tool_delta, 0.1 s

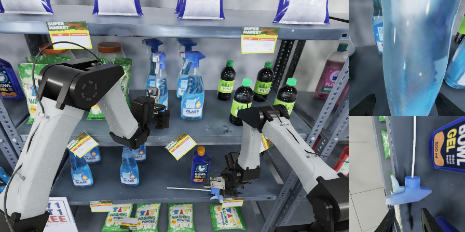R 238 794 615, -21 90 39, 4 -39 92, 37. L -55 432 692, 19 22 96, 98 1 -19, 81. Camera 873, 2 55 84, 100 -3 0

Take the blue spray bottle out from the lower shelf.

R500500500500500500499 L517500460500503499501
